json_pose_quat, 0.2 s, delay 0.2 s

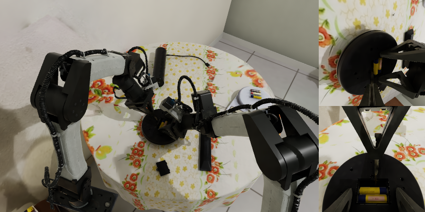R 321 85 47, 10 84 -54, 99 -12 0, 67. L 331 142 79, -5 -56 -83, -11 -82 56, 5. Camera -113 -15 712, 60 17 -78, 27 -96 0
{"right": {"position": [0.321, 0.085, 0.047], "rotation": [0.320, -0.657, -0.583, -0.356], "gripper": 0.067}, "left": {"position": [0.331, 0.142, 0.079], "rotation": [0.292, 0.954, -0.059, -0.006], "gripper": 0.005}}

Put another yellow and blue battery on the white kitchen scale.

{"right": {"position": [0.313, 0.077, 0.019], "rotation": [0.319, -0.684, -0.576, -0.314], "gripper": 0.068}, "left": {"position": [0.327, 0.144, 0.079], "rotation": [0.333, 0.941, -0.062, -0.018], "gripper": 0.000}}
